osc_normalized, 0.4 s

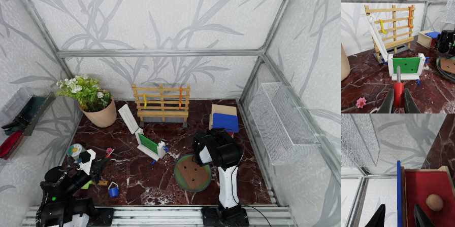R 395 -347 111, 54 -84 -1, -2 0 -100, 37. L 185 217 231, 80 -56 -21, -58 -82 0, 12. Camera -111 -71 898, 63 1 -78, 0 -100 -1

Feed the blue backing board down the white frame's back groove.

[0.035, -0.053, -0.005, -0.005, -0.002, 0.002, 0.18, 0.000, 0.000, 0.000, 0.000, 0.000, 0.000, 1.00]
